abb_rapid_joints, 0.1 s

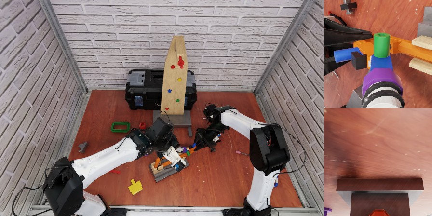R joints 18 112 80 -65 -36 78, 291 -108 74, -27 54 -80, -89 -45 0, 16. L joints -46 84 63 -29 10 102, 251 -4 166, 30 -59 -75, -35 66 -66, 20. Camera -116 65 887, 63 -1 -78, 1 -100 1
T_ROB_R: MoveAbsJ [18.1,111.9,80.4,-65.1,-36.2,78.4], vmax, fine, tool0;
T_ROB_R: g_MoveTo 15.9;
T_ROB_L: MoveAbsJ [-46.5,83.6,62.9,-29.0,10.0,101.7], vmax, fine, tool0;
T_ROB_L: g_MoveTo 19.9;

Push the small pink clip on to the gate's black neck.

T_ROB_R: MoveAbsJ [17.7,111.9,80.5,-65.0,-35.8,78.3], vmax, fine, tool0;
T_ROB_R: g_MoveTo 0.0;
T_ROB_L: MoveAbsJ [-44.4,84.7,64.4,-30.5,11.2,104.0], vmax, fine, tool0;
T_ROB_L: g_MoveTo 13.5;
